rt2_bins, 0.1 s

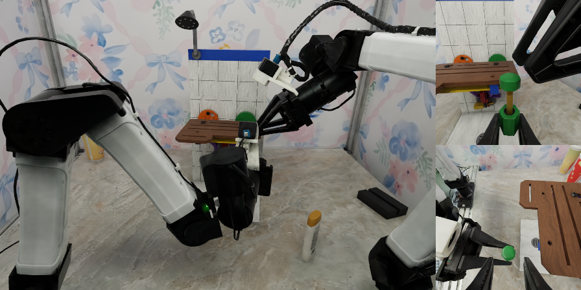R 224 -91 291, 5 81 -58, 100 -7 -1, 33. L 218 -67 221, 97 -25 6, -25 -97 -1, 19. Camera -317 18 484, 92 -2 -40, -2 -100 1

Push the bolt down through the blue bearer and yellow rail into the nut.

0 128 130 127 128 128 128 161 128 128 128 128 128 128 237
